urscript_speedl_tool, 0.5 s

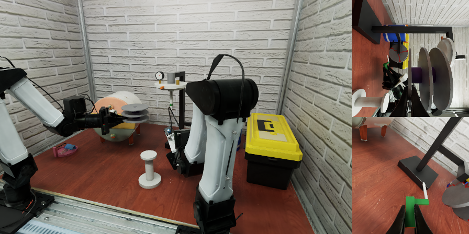R 15 381 681, -9 34 94, 88 -42 24, 13. L -212 261 735, 98 1 20, 0 -100 1, 4. Camera 462, 0 32 95, 100 0 0

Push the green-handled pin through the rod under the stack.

speedl(in_tool([0.034, 0.023, -0.035, -0.13, 0.04, -0.41]), a=5) # right
rq_move(255) # right
speedl(in_tool([0.001, 0.000, 0.005, -0.02, 0.01, 0.03]), a=5) # left
rq_move(255) # left
